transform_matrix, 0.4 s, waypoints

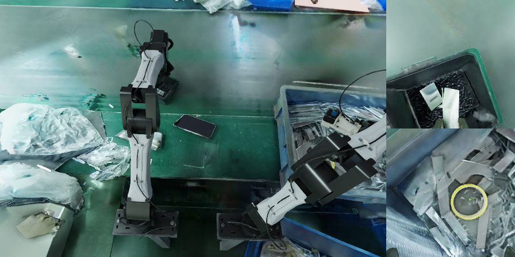R 204 -422 210, 20 13 -97, 75 -65 7, 92. L 570 179 106, 41 13 -90, 66 -73 19, 14. Camera -132 13 835, 52 2 -85, 4 -100 0
right matrix: 0.628 0.753 0.199 0.204 0.745 -0.655 0.127 -0.422 0.226 0.068 -0.972 0.210; gripper: 0.092
left matrix: 0.634 0.655 0.410 0.570 0.672 -0.730 0.128 0.179 0.383 0.195 -0.903 0.106; gripper: 0.014

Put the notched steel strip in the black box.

right matrix: 0.628 0.752 0.199 0.204 0.745 -0.655 0.126 -0.422 0.225 0.070 -0.972 0.210
left matrix: 0.671 0.638 0.377 0.581 0.652 -0.751 0.110 0.165 0.353 0.172 -0.920 0.068; gripper: 0.000
